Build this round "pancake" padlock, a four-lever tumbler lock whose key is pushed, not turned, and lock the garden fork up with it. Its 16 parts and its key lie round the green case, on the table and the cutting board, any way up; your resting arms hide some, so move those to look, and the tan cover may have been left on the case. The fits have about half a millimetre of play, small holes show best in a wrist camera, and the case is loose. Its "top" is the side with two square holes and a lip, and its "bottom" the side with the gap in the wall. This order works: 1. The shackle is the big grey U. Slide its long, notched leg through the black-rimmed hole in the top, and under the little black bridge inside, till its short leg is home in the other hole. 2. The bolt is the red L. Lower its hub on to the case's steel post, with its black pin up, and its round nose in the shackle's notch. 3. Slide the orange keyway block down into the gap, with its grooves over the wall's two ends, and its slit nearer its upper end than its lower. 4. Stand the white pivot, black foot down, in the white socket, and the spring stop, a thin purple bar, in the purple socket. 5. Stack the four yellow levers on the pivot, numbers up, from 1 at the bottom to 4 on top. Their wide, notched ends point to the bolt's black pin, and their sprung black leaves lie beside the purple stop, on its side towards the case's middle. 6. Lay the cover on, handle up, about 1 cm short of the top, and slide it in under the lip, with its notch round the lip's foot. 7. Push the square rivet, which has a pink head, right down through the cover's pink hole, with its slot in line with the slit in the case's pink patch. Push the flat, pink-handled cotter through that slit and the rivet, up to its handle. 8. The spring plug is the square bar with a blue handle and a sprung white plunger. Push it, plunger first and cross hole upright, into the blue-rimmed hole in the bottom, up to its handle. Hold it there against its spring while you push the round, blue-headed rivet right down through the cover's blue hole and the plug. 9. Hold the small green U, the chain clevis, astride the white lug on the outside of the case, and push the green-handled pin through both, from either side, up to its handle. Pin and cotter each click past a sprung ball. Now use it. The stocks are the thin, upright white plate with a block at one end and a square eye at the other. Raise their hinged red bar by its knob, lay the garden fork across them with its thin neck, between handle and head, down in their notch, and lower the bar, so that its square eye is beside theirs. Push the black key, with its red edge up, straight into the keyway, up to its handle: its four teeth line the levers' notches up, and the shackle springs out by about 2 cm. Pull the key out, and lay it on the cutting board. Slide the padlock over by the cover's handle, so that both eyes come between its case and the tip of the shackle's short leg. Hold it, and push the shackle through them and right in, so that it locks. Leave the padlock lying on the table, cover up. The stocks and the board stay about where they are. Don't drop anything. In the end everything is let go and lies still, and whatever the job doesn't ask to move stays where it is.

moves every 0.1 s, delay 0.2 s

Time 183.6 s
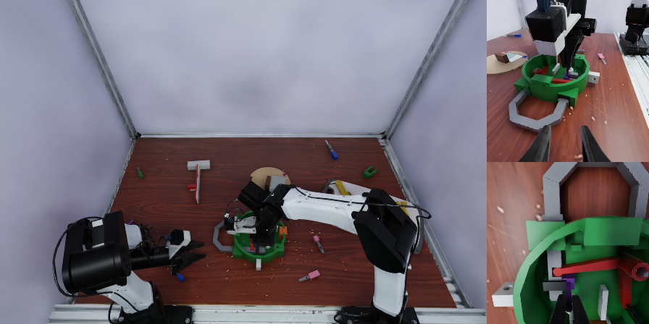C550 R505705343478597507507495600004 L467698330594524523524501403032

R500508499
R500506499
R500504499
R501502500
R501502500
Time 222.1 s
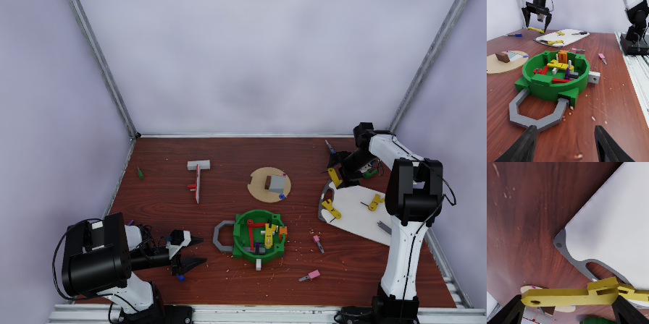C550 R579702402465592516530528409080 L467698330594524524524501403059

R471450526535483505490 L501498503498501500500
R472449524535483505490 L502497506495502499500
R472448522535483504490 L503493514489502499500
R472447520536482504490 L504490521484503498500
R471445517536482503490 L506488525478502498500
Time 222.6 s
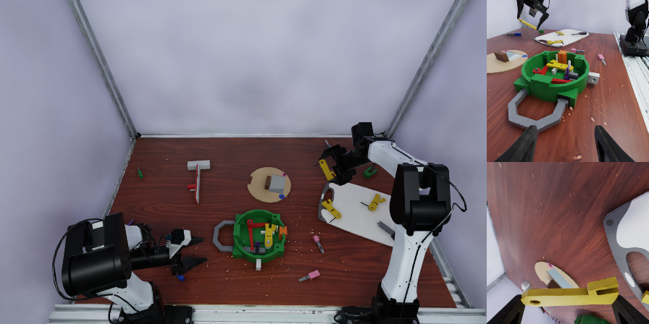C550 R570695407456583535542554427080 L467697331595524522523498403059

R471444514537482503490 L508489526473502498500
R471442511537482503490 L511489524470501499500
R471441508538482503490 L513489524468501500500
R472441506538482503490 L515488523468500501500
R472440503538482502490 L516487524468500502500
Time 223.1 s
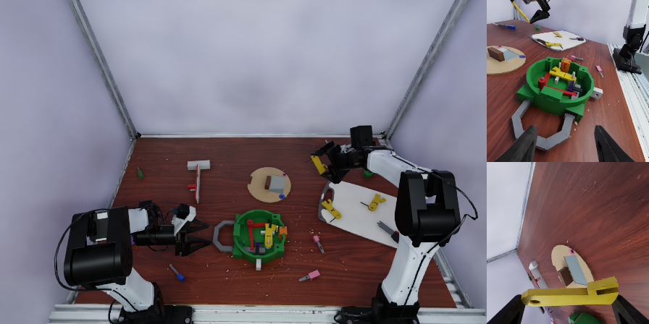C550 R561687407446569548550573453080 L471690341596526511518474405059

R472440499539482502490 L519487523468500502500
R472439496539482502490 L521487523468499503500
R473440492539482502490 L523486521468499504500
R474440490540483501490 L525485520469499505500
R475441486540483501490 L526484519469498505500
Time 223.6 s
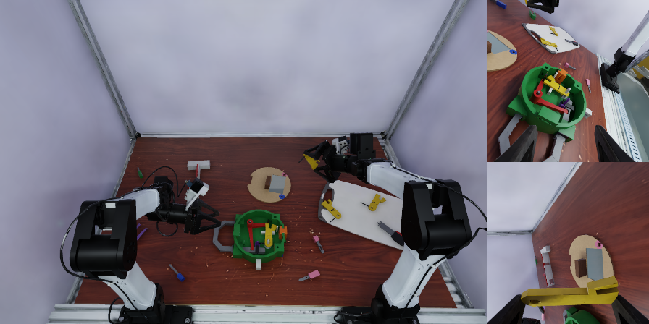C550 R553678403435552556554583485080 L480682350596528499516443419059

R475441483540483501490 L528484518469498506500
R476442480541483501490 L530483516470498507500
R477443477541483500490 L532482516470498507500
R479445472541484500490 L533481513471497508500
R479446470541484500490 L534481511471497508500
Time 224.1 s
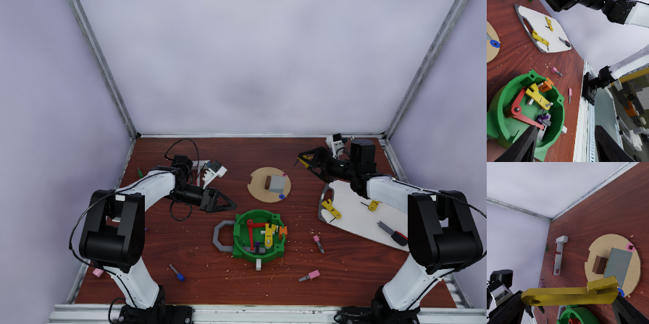C550 R545671395425534557553582520080 L492672356594530487518420443059

R484452479534487501490 L523490509479497507500
R485454477534488500490 L524490508479496507500
R486456473534488500490 L527488507478496508500
R488461475530490500490 L523490508483497507500
R488460472531489500490 L528486506483498507500
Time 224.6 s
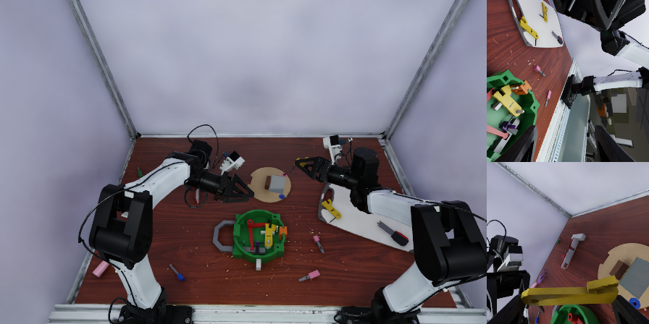C550 R540665386418520554549573548080 L504663357592532479525408469059

R488462469533488500490 L529486504481497508500
R490466472530490500490 L524489505484497507500
R489467468531489501490 L528487502483497507500
R490467465532489501490 L529486501482497508500
R491469467530490501490 L526488503485497508500
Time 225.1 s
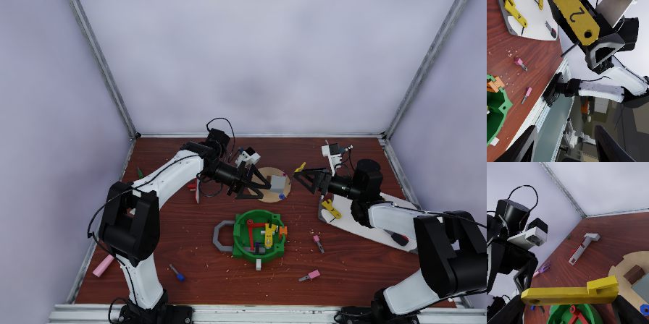C550 R537661376413510548543560567080 L514655356590532472530405489059

R492470468530491500490 L524491501488498507500
R493472471529492501490 L519496502490497506500
R494476471527492501490 L518499503491497506500
R495477474524493501490 L517500504494497505500
R496475482521495501490 L514500507497498503500
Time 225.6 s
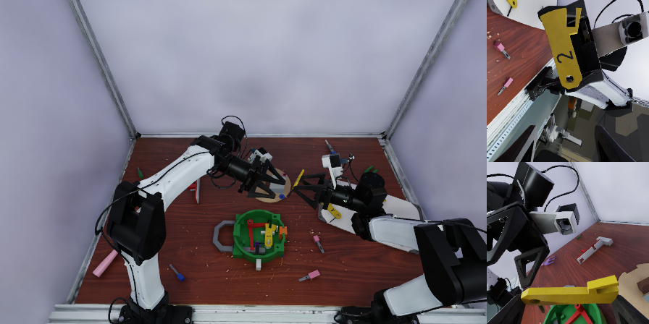C550 R535660365408502540536546581080 L523650353588532466537407506059

R496477484519496501490 L513502508
R496480486518496501490 L513503509503498501500
R497484486516496501490 L513505508504498500500
R497484487515496501490 L514506507504499500500
R497485488515496501490 L513507507504499500500
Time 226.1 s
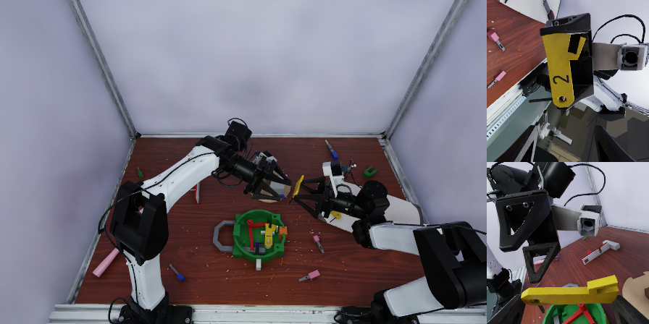C550 R534660360407499536533537587080 L526649352588533465539409512059

R497486488514497500490 L512507507504499501500
R497486490513497500490 L510508507504499501500
R497486492512498501490 L508508508504498501500
R498483494511498501490 L507508508504498501500
R498483495511498501490 L506508508504498501500
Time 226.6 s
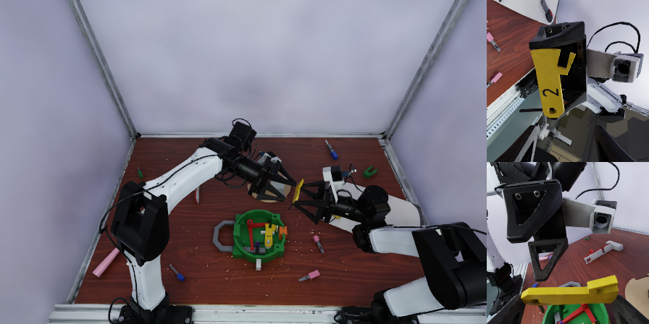C550 R533661357406498534531533589080 L528649352588533465539409512059

R498483497510498501490 L506506508505499500500
R498483497510499501490 L505506508505499500500
R498484498509499501490 L504506507504499500500
R499487499508499501490 L503505505
R500491501505500501490 L502504503
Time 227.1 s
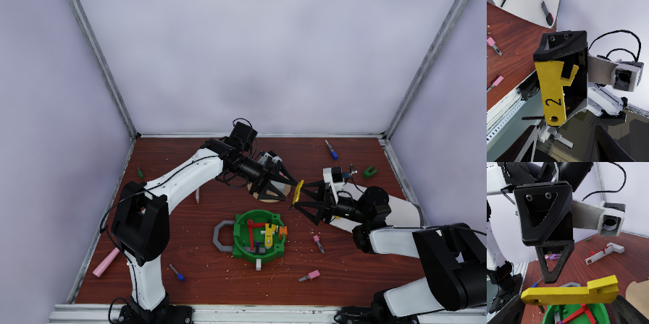C550 R533659355406496533530529591080 L529650353588534467539408510059

R500495502 L501502501
R500498502
R500500502
R500501502
R500501502
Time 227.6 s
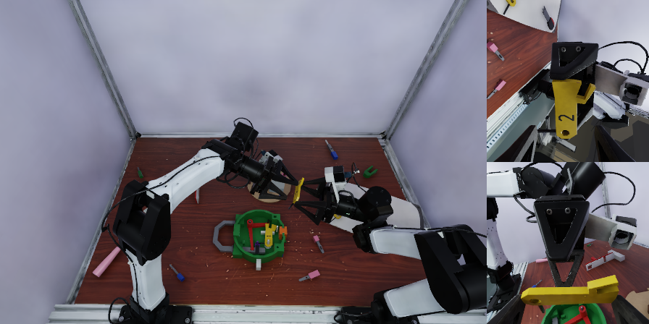C550 R533656355405493531529524593080 L530651354588534468539408509059

R500502502
R500502501
R500502501
R500502501
R500502501
R500502501
R500502501 L502500497
R500502501 L503500496499500499500
R500502501 L506500495
L508498496500499498500
L507494498502499497500
L507492499502499497500
L507490500503499497500
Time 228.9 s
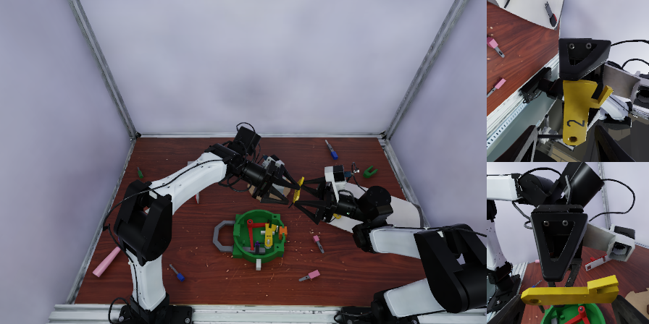C550 R533656356405493532530524592080 L532655352588534466540409512059

L506490500503499498500
L504491500503499498500
L501492501503498499500
L500492502503498499500
L500491502503499499500
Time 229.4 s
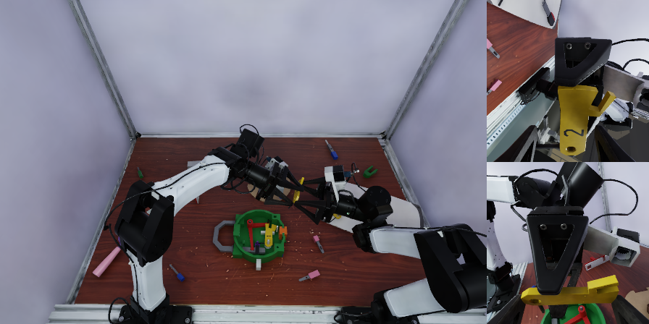C550 R533656356405494532530525592080 L534655351588533466539409512059

L500490501503499498500
L500489501503499498500
L500490501503499498500
L499491500
L499493499
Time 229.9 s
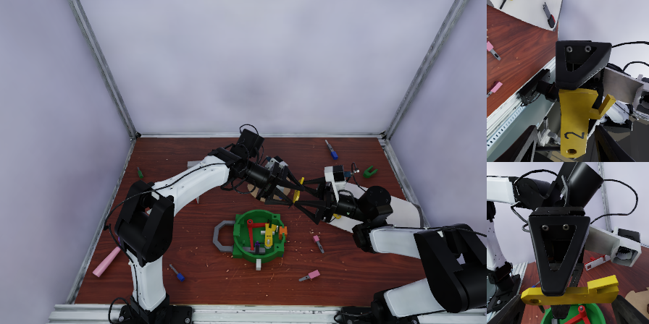C550 R533656356405494532530525592080 L534654352588533467539408511059

L499497499
hold
hold
L500502500
hold
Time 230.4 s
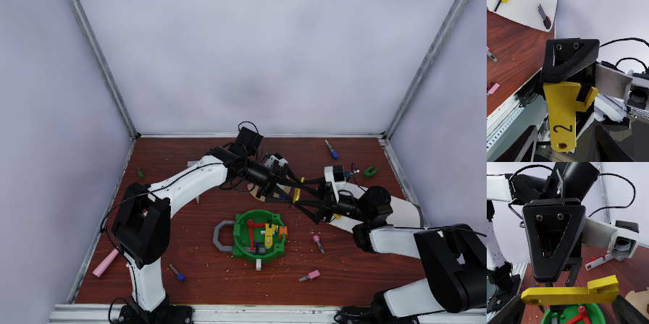C550 R533656356405494532530525592080 L534652351589533468537408510059

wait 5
L499502501499500500500
L499503503498501500500
L499503503
L499502502
L500502501
L500502501
L500501501
L501501501
hold
L501501502
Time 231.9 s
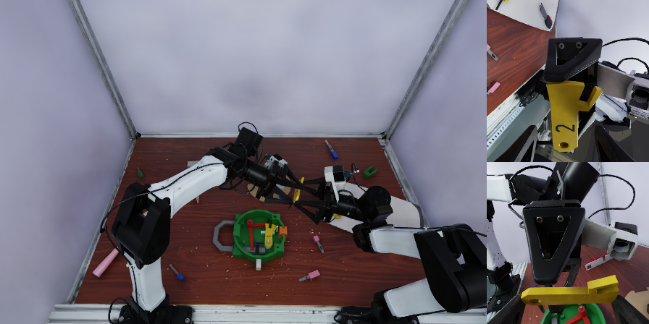C550 R533656356405494532530525592080 L534652351589533468538408510059

hold
hold
hold
hold
hold
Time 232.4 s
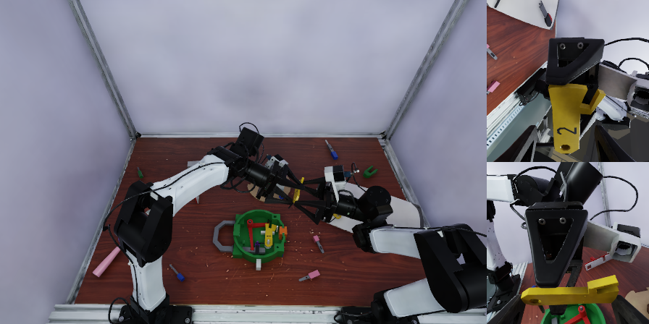C550 R533656356405494532530525592080 L534653351588532466537408511059

hold
hold
L500500500500499500460
L500500500500499500460
L500500500500500500460
L500500500500500499477
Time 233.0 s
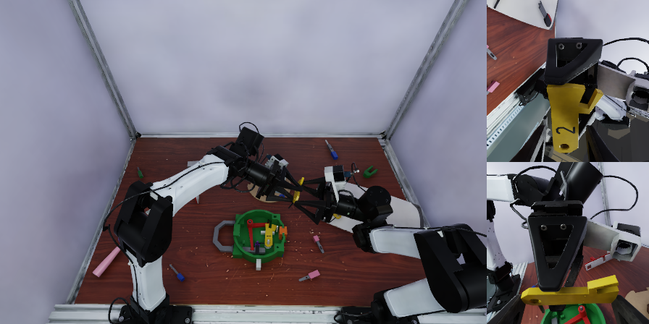C550 R533656356406493532530525592080 L534653352589532467538408511024

L500500500500500500478
L500500500500500500478
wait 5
R500501499500499500515
R500501499500499500515
R500501499500500500514
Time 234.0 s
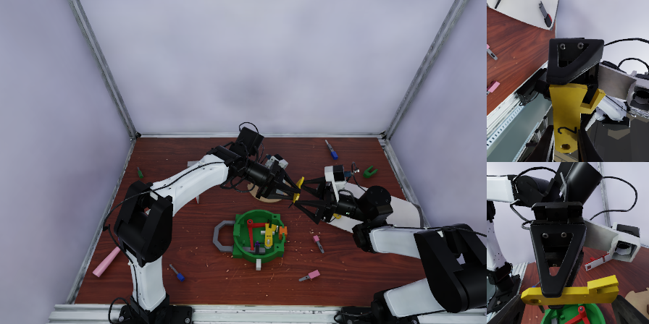C550 R533656356406493532530525592080 L534653352589532467538408511024

hold
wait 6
R507500498
R515501497
R527503493499501500500
R536503490
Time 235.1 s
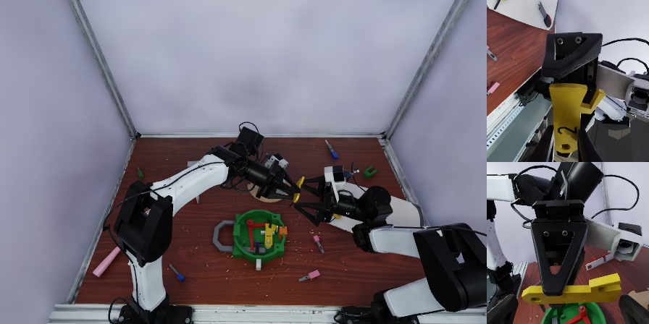C550 R534657355405494532529525592093 L534653352589532467537408510024

R531499499496505501500
R522495509494510503500
R514494518491515504500
R514498526488520505500
R515505531484523504500 L500505503500498503490
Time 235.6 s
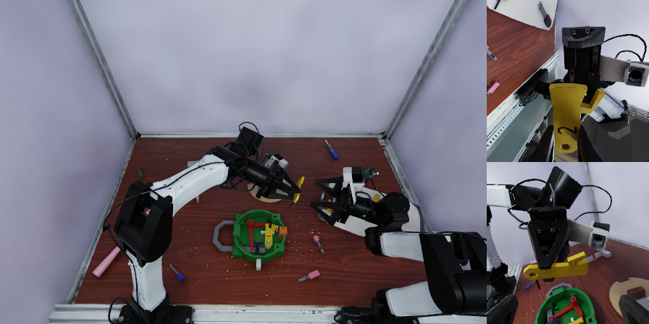C550 R545655357409492541538527589093 L534653352589532467537408510024

R516510533482525503500 L500510506500496505490
R514514530481525501500 L499521511501493511490
R513517527482525498500 L498532516502490517490
R510522521481524495500 L495541519502488522490
R507526516481523492500 L493544520503488525490
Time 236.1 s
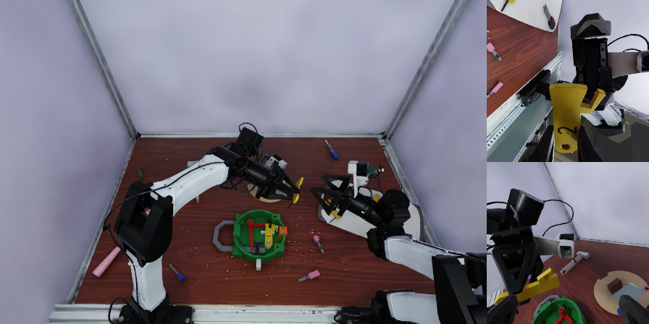C550 R549656365424498565558543569093 L533657353587538470543411513024

R500532505481520487500 L490544517505489527490
R496536497481518484500 L488543515506490528490
R493537487482513480500 L486541509506493527490
R492537481484510479500 L486538505506495527490
R496531483488508480500 L488531503506497523490
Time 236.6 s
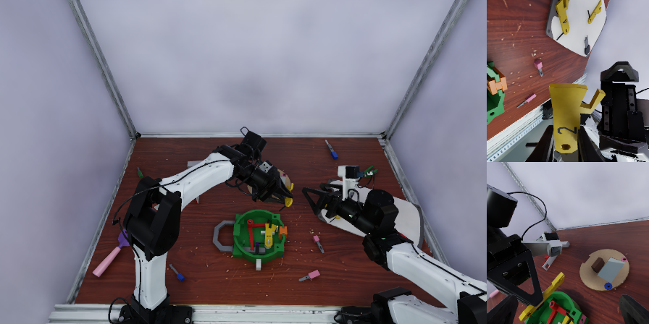C550 R545665364439521576575547547093 L531672359576563482565427519024

R496529478491504480500 L488528501506498522490
R495525474493501480500 L487527499506499522490
R493518473495499481500 L487525498506500521490
R493515471497497481500 L487525496506502522490
R495514469498495481500 L486525494507503523490
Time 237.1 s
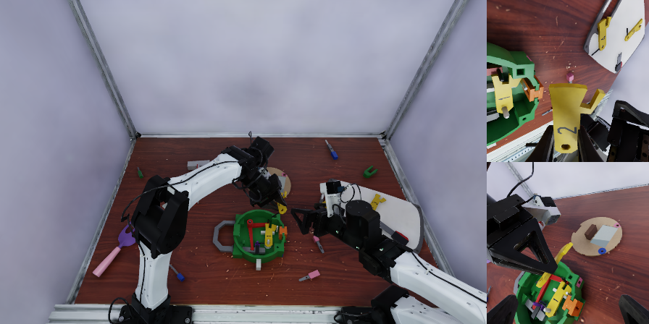C550 R539676352446543572584535542093 L527682359558580486581444518024

R497512472499495483500 L487522494507503521490
R498511470501493482500 L486521491507505522490
R498510467502492482500 L485520490507506523490
R499506473503493485500 L486517492507505520490
R501504474504492485500 L485516490507507522490
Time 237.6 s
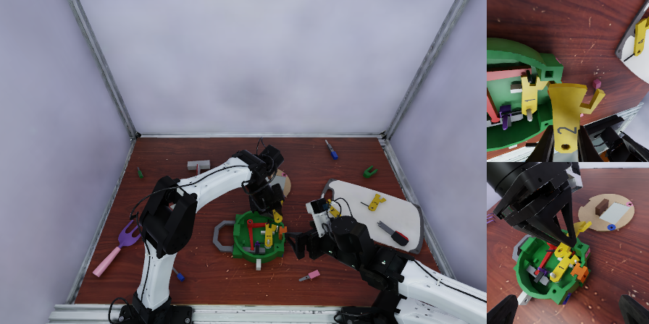C550 R535682338448555565584518552093 L524690355539592489592463512024

R503503476505492486500 L485514489508507522490
R502502477505492487500 L486513490507507520490
R503500481505493489500 L486512487508509521490
R504499487504495491500 L486511488508509521490
R503497491504496492500 L487509491508509520490
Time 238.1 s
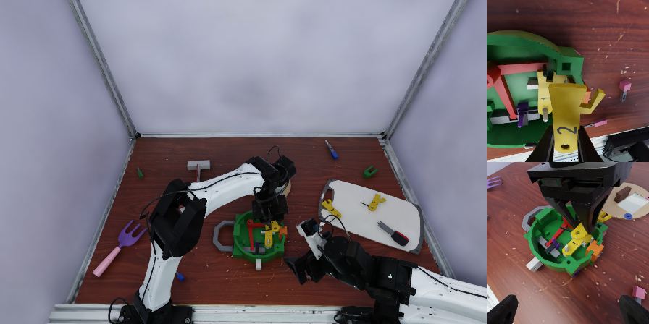C550 R533684326447560560577504564093 L522695349519598492598481503024

R503496496503497495500 L488510494507507516490
R502494499503499497500 L488511499506505512490
R502493501 L488511501505503510490
R501493501 L489513500504503509490
R500493502 L490515498503503509490
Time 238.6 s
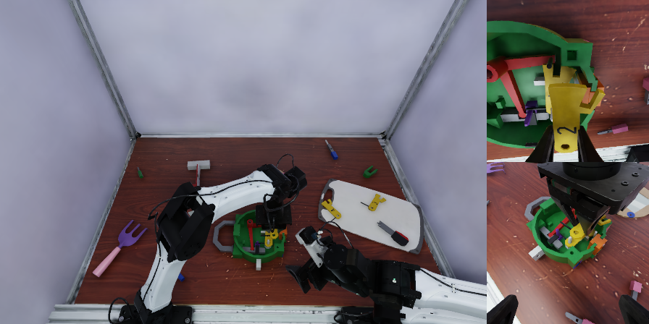C550 R534685323449562559575498566093 L521698347508600497600492495024

R499493501 L491517497503504508490
R499494501 L492514498503503507490
R499496501 L493511499503503507490
L494507500503503506490
L494506500502503506490
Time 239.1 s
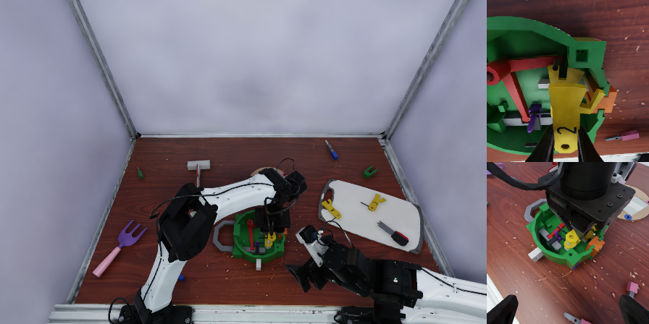C550 R534683324449561560575497566093 L520701346504600497600496494024

L494505500502502505490
L494505500502502505490
L495504500502502504490
L496503500502502503490
L496502500
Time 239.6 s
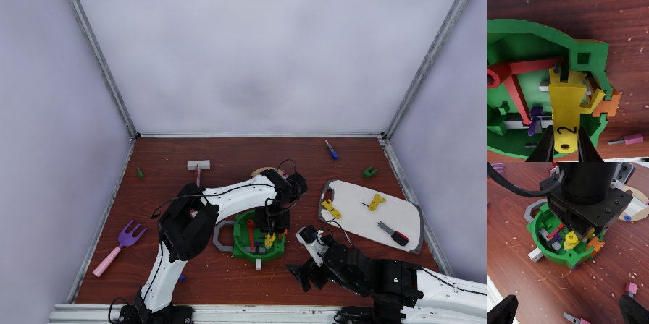C550 R534683324449561560575497566093 L520702346502600499600498492024

L497502500
hold
hold
hold
L498501499498499499490
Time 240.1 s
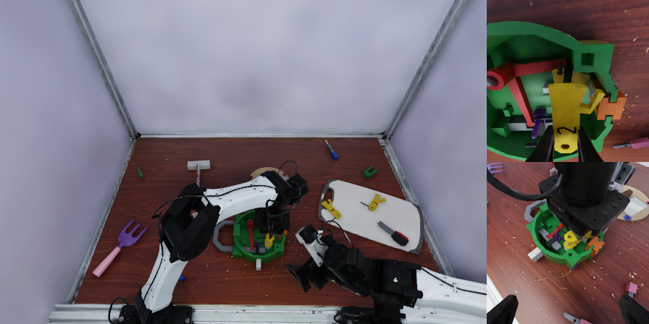C550 R534684324449562560575497566093 L519703346500600500600500491024

L497503500497499499490
L497504500497499498490
L500505500497499498490
L500503500497499498490
L501501501498499498490
hold
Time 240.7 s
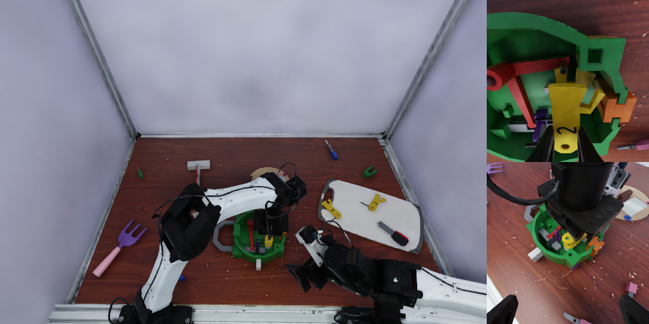C550 R534684324449562560575497566093 L518705346499600499600501491024

hold
hold
L501500501498499498490
hold
hold
hold
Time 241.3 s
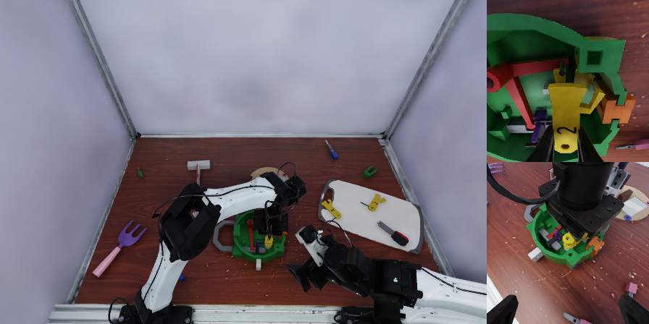C550 R534684324449562560575497566093 L518705346500600498600499491024

hold
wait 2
L500501501
L500503501
L500505501
L499506500
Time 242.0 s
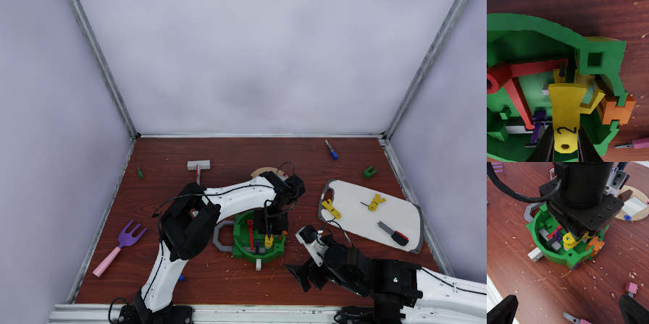C550 R534684324449562560575497566093 L518705346501600497600498491024

L498505500
L498503500
L499502500
L499502500
L499501500
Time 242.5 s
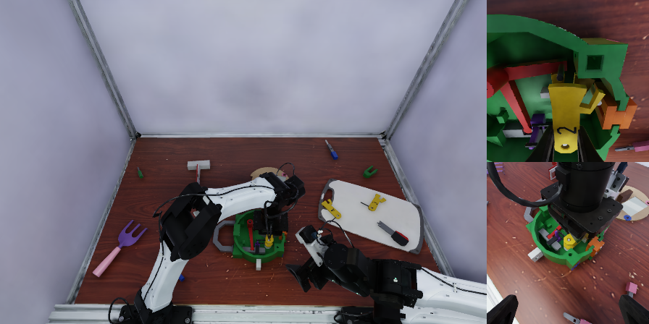C550 R534684324449562560575497566093 L519706346501600497600498491024

hold
hold
L499504500
L499507499
L499508499
L500505500
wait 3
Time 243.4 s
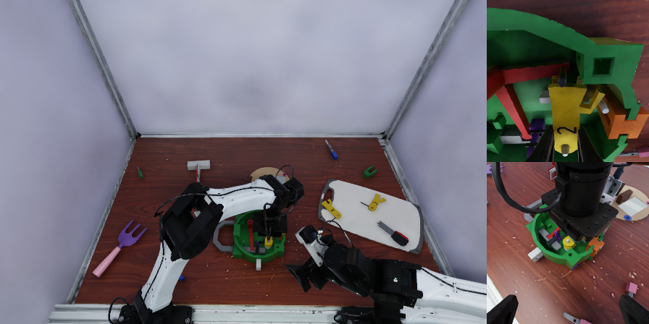C550 R534684324449562560575497566093 L518708346501600497600499491024

hold
L500502499
L500504500
L500506500
L500507500
L500505500
L500503500
L500502500
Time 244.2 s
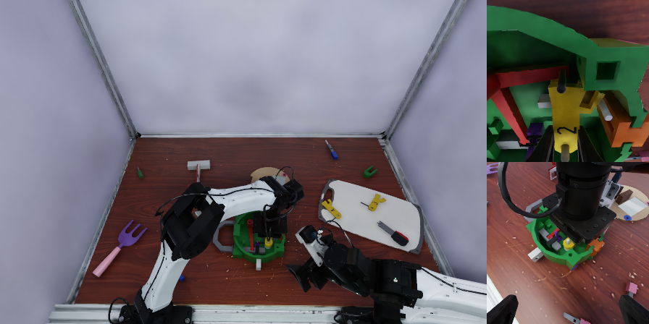C550 R534683324449562560575497566093 L518710346501600497600498491024

L500502499
L500502499
L500502499
L500502499
L499502499
L499502499
L499502499
L499502499
L499502499
L499502500
R503500504499502500460 L499502500501500501521
R506500509499505500460 L499502500501500501521
R510500516498509499465 L499502500500500501518
R515500522498512498485 L501496502
R521500528497516498492 L503492503
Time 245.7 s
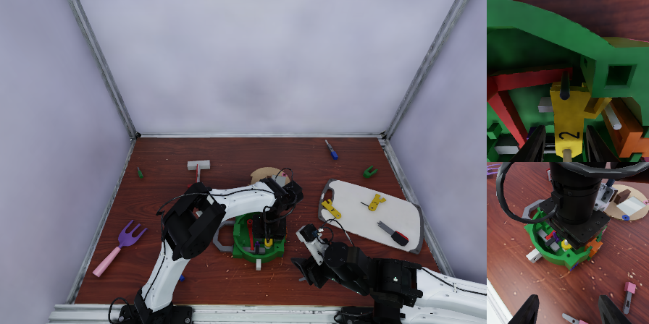C550 R535683326451562562577497564047 L517713345499600496600500491043

R526501532496519498500 L503491502
R521502522496514498500 L503492502
R523503521495515497500 L503487503
R527504522495516497500 L502483503
R524504519495514498500 L501484502
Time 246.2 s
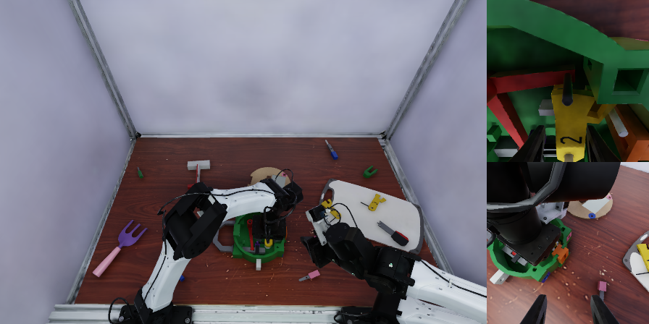C550 R543682337466564569589497546040 L517712346499600497600500491043

R528505519495515498500 L500481501
R530505518494516498500 L499476500
R526504515494514498500 L500476501
R529505516494515498500 L500472500
R532506516493516498500 L498468500
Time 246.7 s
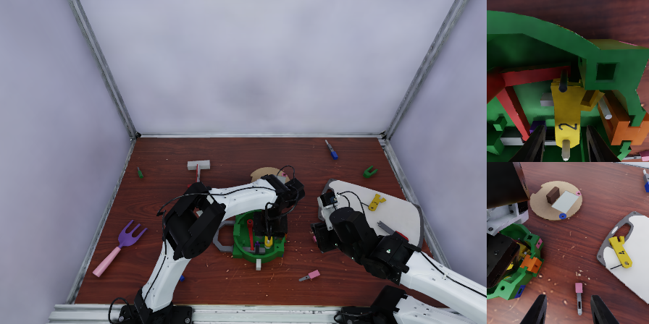C550 R554681348484567572597497524040 L518708346499600496600501491043

R529507512494514499500 L499470500
R531505512494515499500 L499476500
R533505512493516500500 L498483499
R529505510493514500500 L498488499
R532506510493516500500 L499489500
